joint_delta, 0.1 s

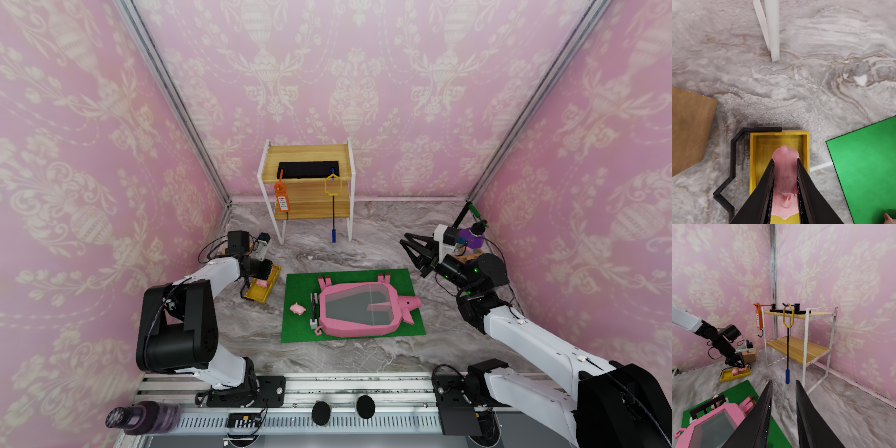R joints 14 66 26 49 -38 6, 308 -125 291, 61 78 12, 79 -62 -1, 25. L joints 8 94 49 -20 13 20, 357 314 51, 45 -17 -88, -27 -96 5, 22. Camera -51 64 797, 63 0 -77, 0 -100 0

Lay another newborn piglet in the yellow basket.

R500500500500500500501 L502504497525487503498
